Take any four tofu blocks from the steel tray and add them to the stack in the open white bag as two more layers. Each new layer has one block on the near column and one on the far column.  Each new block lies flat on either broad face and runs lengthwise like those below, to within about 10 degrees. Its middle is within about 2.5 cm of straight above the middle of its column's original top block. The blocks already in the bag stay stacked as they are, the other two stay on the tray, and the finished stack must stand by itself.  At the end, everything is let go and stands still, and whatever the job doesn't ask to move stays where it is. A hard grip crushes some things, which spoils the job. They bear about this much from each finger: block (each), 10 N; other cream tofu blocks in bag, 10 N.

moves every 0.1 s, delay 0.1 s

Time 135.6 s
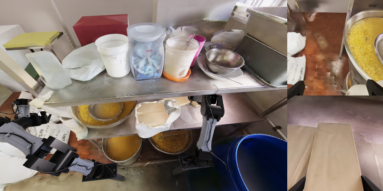C550 R635700408582549528534497406077 L353635338493555583600498510092

R499506498501501501495
R499506497501501501508
R499506498
R499506497
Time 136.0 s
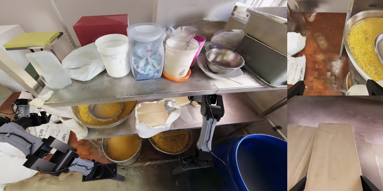C550 R635700408582549528534496406076 L353635338493555583600498510092

R500501498502501499500
R500495498503501496500
R500484498504501492500
R500473498506501487500
R500462498507501483500
R501450497509502479500
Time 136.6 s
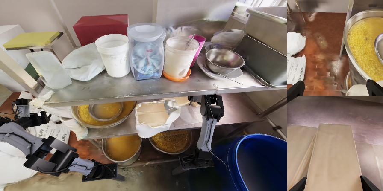C550 R634700409583547530536496407076 L353635338493555583600498510092

R502451496509504482500
R504454496508505485500
R504457496508505489500
R505458495508506490500
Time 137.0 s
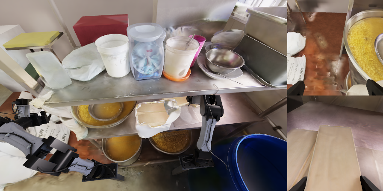C550 R633698409586539533538494408076 L353635338493555583600498510092

R505458496508506490500
R504458496508506490500
R504459496508506491500
R505460496508506492500
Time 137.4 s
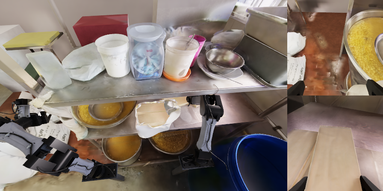C550 R634697409587537533538493408076 L353635338493555583600498510092

R505462496508506493500
R505463498508506494500
R504465502510504495500
R503470505511503497500
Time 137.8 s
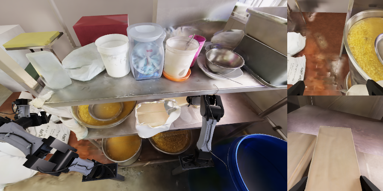C550 R635694406590533529534489407076 L353635338493555583600498510092

R502477507510501498500
R501487507508500500500
R500496507505499501500
R499500506503499501500
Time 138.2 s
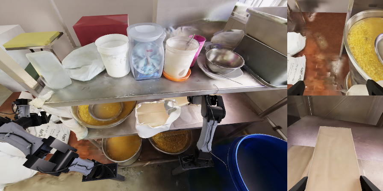C550 R635688406591529529532494406076 L353635338493555583600498510092

R499500506
R499500506
R499500505
R499502504
R499504503
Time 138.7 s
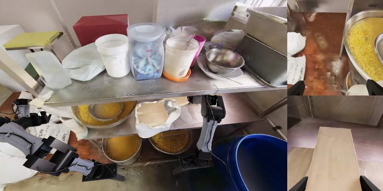C550 R636687407591529530532497405076 L353635338493555583600498510092

R499505502
R499505502
R499505502
R499504501
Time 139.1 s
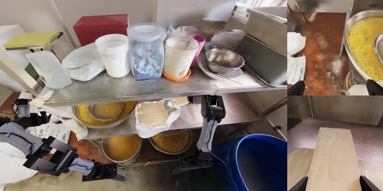C550 R635687407591529531533498405076 L353635338493555583600498510092

R499504501
R500504500
R500504500
R500503500
R500503500
R500503500
R500503500
R500503500
R500504499
R500504499
R499501497500497497500
R498499494501494494500
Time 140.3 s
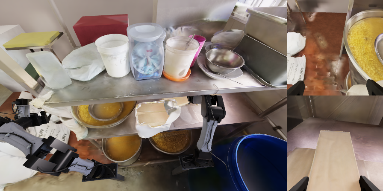C550 R635687408590529531533498406076 L353635338493555583600498510092

R494496490501488492500
R492494485500484491500
R487486485501478492500
R484477487503473493500
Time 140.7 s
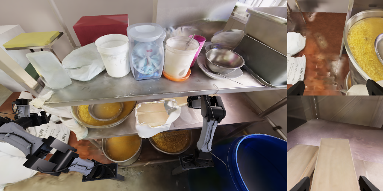C550 R634685405589519541542502409074 L353635338493555583600498510092

R477490483497468496500
R473508480490466498500
R468516479485464499500
R463516479484462500500
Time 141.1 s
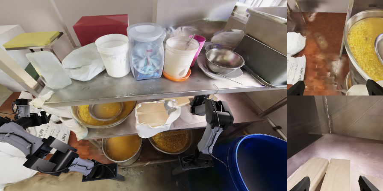C550 R630673398578509561561508421074 L353635338493555583600498510092

R460516480483462501500
R460520481482464502500
R464531486481469502500
R465545488477471503500
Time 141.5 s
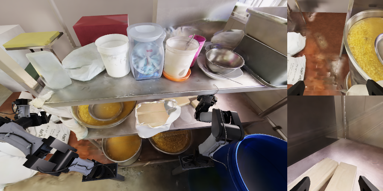C550 R623660392561501579579509439074 L353635338493555583600498510092

R467557489474473504500
R468559487474475504500
R470556487475478504500
R473557489476481504500
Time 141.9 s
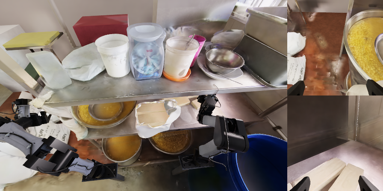C550 R619658390548503588587505452074 L353635338493555583600498510092

R475559489476482504500
R476561488476483505500
R476560486476483505500
R475557486477483505500
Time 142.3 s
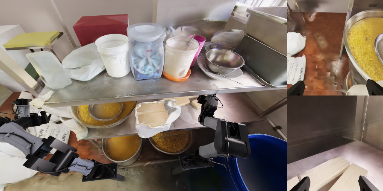C550 R617658389541504591591503459074 L353635338493555583600498510092

R476557486478484505500
R478560488478487505500
R481563489478489505500
R482563490478490505500
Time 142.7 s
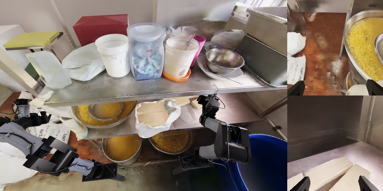C550 R615656388537504593593502463074 L353635338493555583600498510092

R483561490479490506500
R484561490479491506500
R486555491481492506500
R488542494485494505500
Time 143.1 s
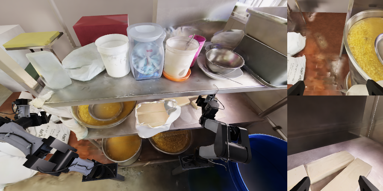C550 R613665386532513594595500467074 L353635338493555583600498510092

R492529496489495504500
R495519497492497503500
R498513498495499502500
R499508498497500501500
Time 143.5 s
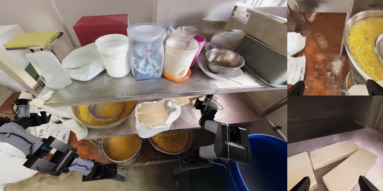C550 R611671385527522594596500472074 L353635338493555583600498510092

R500503499
hold
hold
hold
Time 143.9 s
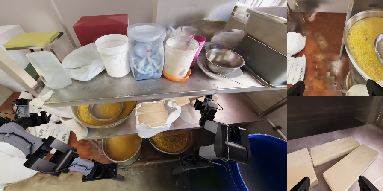C550 R611672385527524593596500472074 L353635338493555583600498510092

hold
R501498500
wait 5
R504502505500504500518
R509505509500508500518
R517511515499514500510
R521513522500518501500
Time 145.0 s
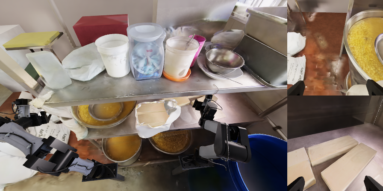C550 R612676385532527591594498467091 L353635338493555583600498510092

R527509529502523500500
R532505530505527500500
R535507530506530500500
R536510528506532501500
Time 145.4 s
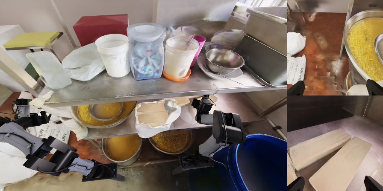C550 R618683393547531583588495452091 L353635338493555583600498510092

R535513525505533501500
R532513521505531502500
R524511512504525502500
R520515505501523503500
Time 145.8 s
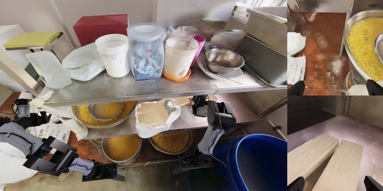C550 R627686402568528568572497430091 L353635338493555583600498510092

R517520503498521504500
R515523505497519504500
R509523502496514504500
R507523498495513505500
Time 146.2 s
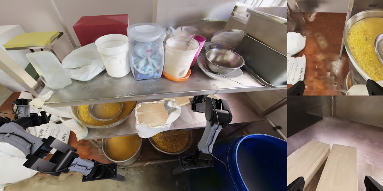C550 R633687405578528556558500419091 L353635338493555583600498510092

R506522497495512505500
R507521500495512505500
R506522499494512505500
R506524496493512506500
